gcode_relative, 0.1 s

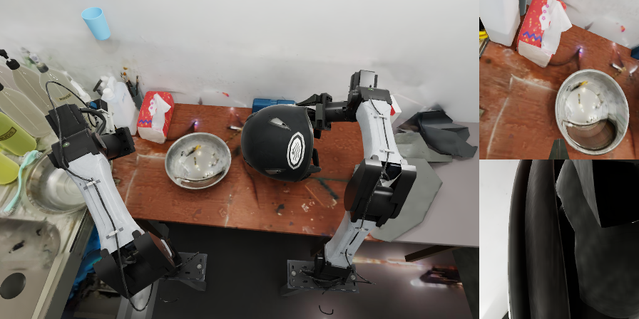R 425 -133 250, 26 84 -47, -85 -3 -53, 51. L 277 345 273, 66 -7 -75, 22 -93 29, 0. Camera -112 14 890, 49 3 -87, 7 -100 0

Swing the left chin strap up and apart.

T1 G91 G1 X-1.3 Y1.9 Z2.0 A-0.7 B-0.9 C0.4 S16.5
T2 G91 G1 X-3.9 Y8.0 Z4.0 A-0.9 B-0.7 C1.0 S0.0
